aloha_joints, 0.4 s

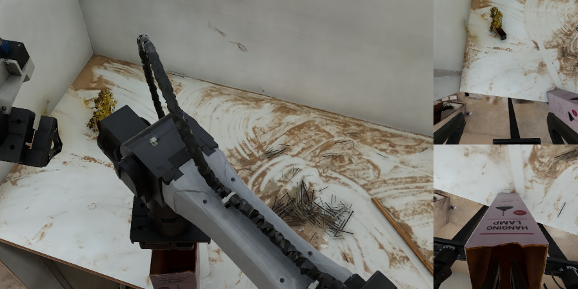R joints 53 107 109 -89 0 42, 214 51 208, 3 4 -100, 20 -98 -4, 14. L joints 13 77 97 -83 7 12, 278 272 311, 47 -1 -89, -2 -100 0, 93. Camera -40 -59 823, 57 11 -81, 19 -98 0
[0.220, 1.347, 1.694, -1.447, 0.116, 0.208, 1.00, 0.922, 1.870, 1.907, -1.555, 0.000, 0.725, 0.15]

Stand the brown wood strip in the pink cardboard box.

[0.220, 1.347, 1.694, -1.447, 0.116, 0.208, 1.00, 0.716, 1.717, 1.965, -1.583, 0.008, 0.285, 0.20]
